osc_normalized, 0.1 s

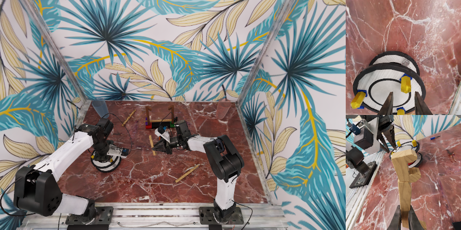R 298 20 120, -15 94 -30, 93 3 -36, 11. L 241 247 126, 2 0 -100, -100 6 -2, 29. Camera -110 -60 911, 63 -2 -78, 0 -100 2

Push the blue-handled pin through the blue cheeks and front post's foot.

[0.000, 0.000, 0.000, 0.000, 0.000, 0.000, 1.00, 0.050, 0.058, 0.037, -0.036, -0.035, 0.101, 0.36]
